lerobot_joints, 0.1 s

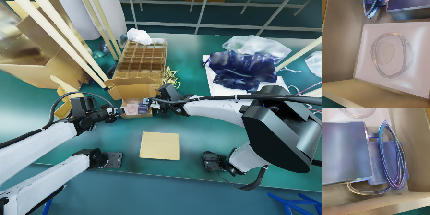R joints 45 112 60 2 -17 -40, 294 58 35, 22 65 -73, 97 -6 24, 0. L joints 7 71 20 -6 30 81, 265 259 40, 54 -43 -72, -84 -25 -48, 0. Camera 66 4 554, 39 1 -92, 2 -100 -1
{"right_j1.pos": 45.1, "right_j2.pos": 112.2, "right_j3.pos": 60.0, "right_j4.pos": 1.6, "right_j5.pos": -17.0, "right_j6.pos": -39.7, "right_grip.pos": 0, "left_j1.pos": 6.6, "left_j2.pos": 70.8, "left_j3.pos": 20.0, "left_j4.pos": -6.1, "left_j5.pos": 30.0, "left_j6.pos": 80.8, "left_grip.pos": 0}

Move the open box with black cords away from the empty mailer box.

{"right_j1.pos": 46.0, "right_j2.pos": 111.0, "right_j3.pos": 60.6, "right_j4.pos": 3.6, "right_j5.pos": -22.1, "right_j6.pos": -39.7, "right_grip.pos": 0, "left_j1.pos": 5.9, "left_j2.pos": 71.4, "left_j3.pos": 21.0, "left_j4.pos": -7.7, "left_j5.pos": 39.3, "left_j6.pos": 82.2, "left_grip.pos": 0}
